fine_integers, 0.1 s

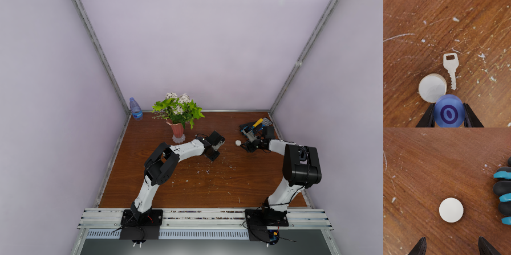R 415 -287 56, 53 39 -76, 58 -81 -1, 58. L 338 -69 54, 30 -32 -90, -74 -67 -1, 29. Camera -128 61 891, 63 0 -78, 0 -100 0
41506,-28676,5596,-26226,-8400,-9734,5762,33804,-6922,5428,26462,-11847,6228,2904

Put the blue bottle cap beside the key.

41505,-28671,5597,-26222,-8400,-9734,5844,33917,-7198,5858,26364,-11848,6377,1832
